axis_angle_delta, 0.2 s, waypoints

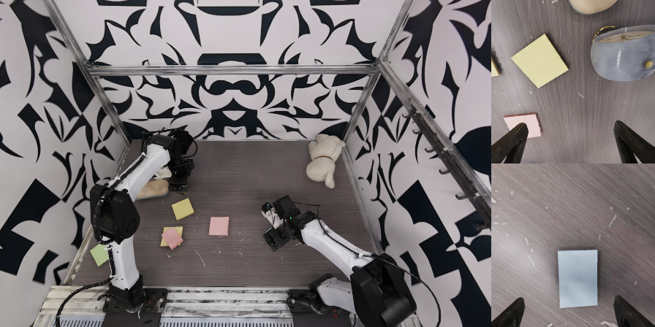R 214 -180 57, 25 20 -95, 61 -79 0, 89. L 388 180 143, 9 -2 -100, 100 -4 9, 89. Camera -118 -66 901, 62 1 -78, 1 -100 0

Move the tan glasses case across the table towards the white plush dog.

right gripper: 9.0
left position: 0.6 3.8 -0.4; rotation: 0.52 -0.58 0.63 1.8; gripper: 9.0
